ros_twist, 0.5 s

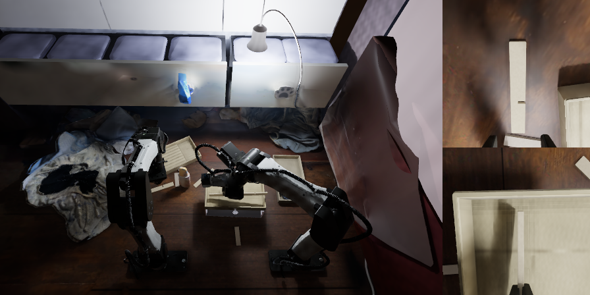R 205 12 152, -2 32 -95, 100 -4 -4, 3. L 295 287 84, -6 12 -99, 94 34 -2, 32. Camera -132 49 943, 56 -2 -83, -1 -100 2

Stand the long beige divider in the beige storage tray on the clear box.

right_twist: {linear: {x: 0.005, y: 0.015, z: -0.010}, angular: {x: 0.18, y: -0.02, z: 0.02}}
right_gripper: {position: 0.000}
left_twist: {linear: {x: 0.000, y: 0.000, z: 0.000}, angular: {x: 0.00, y: 0.00, z: 0.00}}
left_gripper: {position: 0.033}
